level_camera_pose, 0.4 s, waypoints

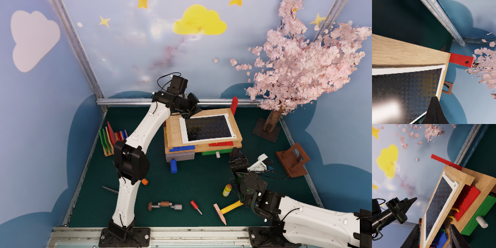R 210 648 383, -4 7 100, 37 93 -5, 40. L 70 620 598, 67 64 38, 57 -77 28, 0. Camera 897, 1 77 63, 100 -1 0
R552662346496507600537593495040 L517655400567564538557423528000

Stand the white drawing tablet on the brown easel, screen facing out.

R544666341503501600513599498040 L518655399568564536556423530000
